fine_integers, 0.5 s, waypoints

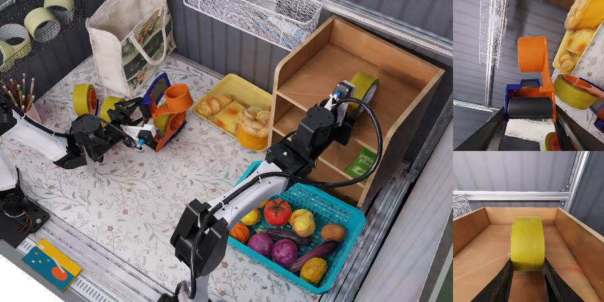R 540 -410 379, 99 -10 -10, -10 -100 0, 42. L 380 115 189, 99 -12 0, -3 -26 -97, 60. Camera -249 -593 1248, 49 33 -81, 55 -83 -1
53951,-40975,37850,22734,-1091,20665,4196,37961,11468,18937,-13500,11753,-14859,6043

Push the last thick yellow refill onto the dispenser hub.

44742,-38843,39010,23104,-1293,20683,49,37971,11481,18943,-13498,11749,-14852,1927
